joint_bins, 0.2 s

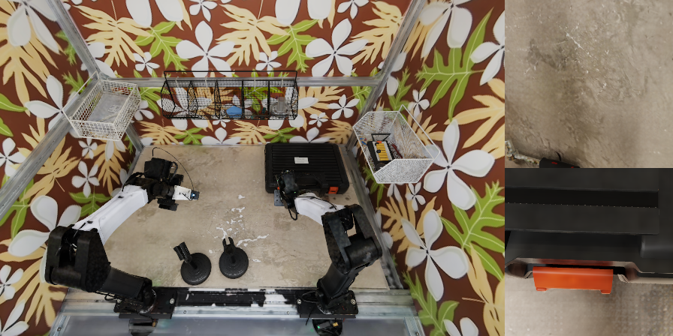R joints 20 98 53 -12 9 16, 388 -192 58, 55 2 -83, 2 -100 -1, 42. L joints -10 87 62 -37 0 89, 366 246 130, 46 -8 -89, -87 15 -46, 89. Camera -101 -70 889, 62 2 -79, 1 -100 -2

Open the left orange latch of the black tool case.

128 128 128 128 128 128 117 128 128 128 128 128 128 254
